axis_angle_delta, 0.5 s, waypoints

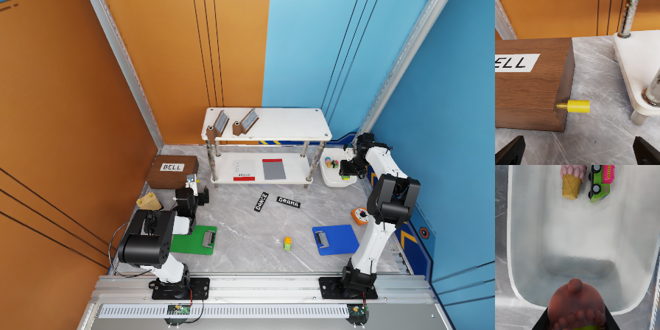R 459 -404 104, 30 1 -95, 3 -100 0, 36. L 389 306 80, 93 8 -37, 5 -99 -9, 96. Camera -143 75 863, 65 -1 -76, -1 -100 1

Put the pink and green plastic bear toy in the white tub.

right position: 4.2 -1.8 -3.6; rotation: -0.05 -0.60 -0.80 7.4; gripper: 0.0
left position: 0.0 0.0 0.0
